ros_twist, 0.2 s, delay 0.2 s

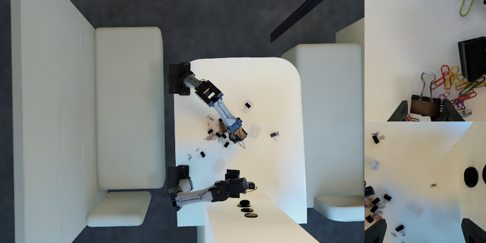R 269 -256 306, 47 -1 -88, 0 -100 2, 92. L 256 38 18, -1 1 -100, -90 -43 0, 43. Camera -43 46 2005, 2 0 -100, 100 1 2

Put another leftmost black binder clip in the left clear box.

right_twist: {linear: {x: 0.000, y: 0.000, z: 0.000}, angular: {x: 0.00, y: 0.00, z: 0.00}}
right_gripper: {position: 0.092}
left_twist: {linear: {x: 0.010, y: -0.012, z: 0.021}, angular: {x: -0.03, y: -0.03, z: 0.00}}
left_gripper: {position: 0.026}
